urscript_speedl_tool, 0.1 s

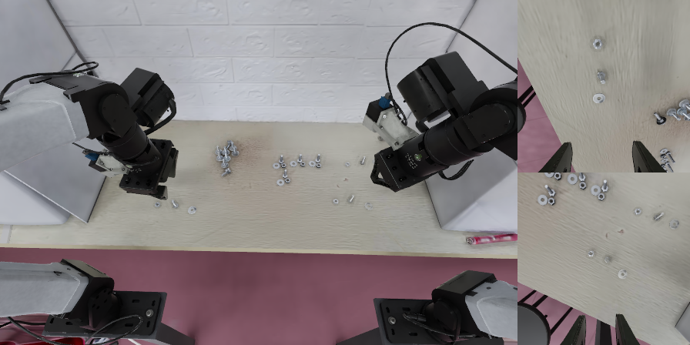R 224 404 294, -15 93 34, 91 -1 42, 26. L -193 452 308, 8 99 14, 15 -15 98, 50. Camera 569, -1 80 60, 100 1 0

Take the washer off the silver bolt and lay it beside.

speedl(in_tool([0.000, 0.000, 0.000, 0.00, 0.00, 0.00]), a=5) # right
rq_move(183) # right
speedl(in_tool([-0.001, -0.004, -0.004, 0.00, 0.00, 0.00]), a=5) # left
rq_move(116) # left
